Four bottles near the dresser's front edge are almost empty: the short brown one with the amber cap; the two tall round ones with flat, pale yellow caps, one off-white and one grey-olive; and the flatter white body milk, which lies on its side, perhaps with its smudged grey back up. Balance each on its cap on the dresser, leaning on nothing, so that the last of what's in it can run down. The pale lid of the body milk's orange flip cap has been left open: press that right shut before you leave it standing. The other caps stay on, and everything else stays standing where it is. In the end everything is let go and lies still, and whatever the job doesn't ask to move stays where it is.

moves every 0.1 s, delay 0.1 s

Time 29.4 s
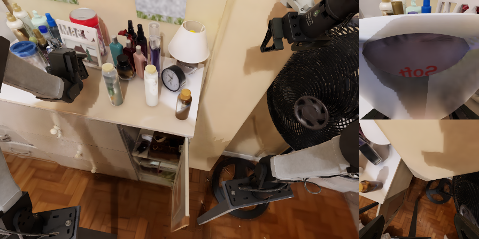C555 R569565356490588547598500520092 L401623390450535579584498554069

L500502500500501500523
L500501500500501500519
L501487508505500499500
L501485509506500499500
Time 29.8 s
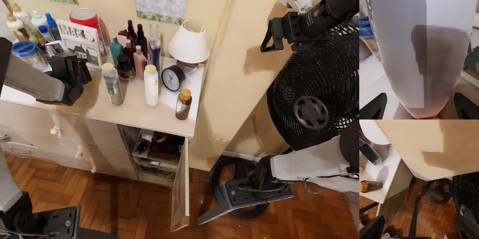C555 R569565356490588547598500520092 L401627388450539577584502554091

L501485509506500499500
L503484504505501499500
L506485499504501499500
L509483491504502499500
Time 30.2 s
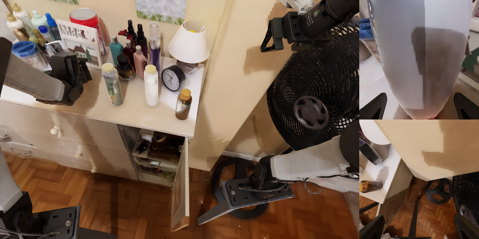C555 R569565356490588547598500520092 L401626388450538578585501553091

L512481484503503499500
L513480478503503499500
L512479477503503499500
L510481476502502499500
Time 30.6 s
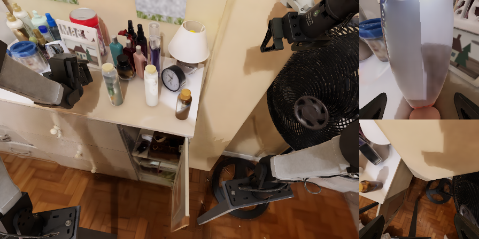C555 R569565356490588547598500520092 L405624384453538580586500551091

L508483475
L507483469502502499500
L505486463501501499500
L507484451499502498500
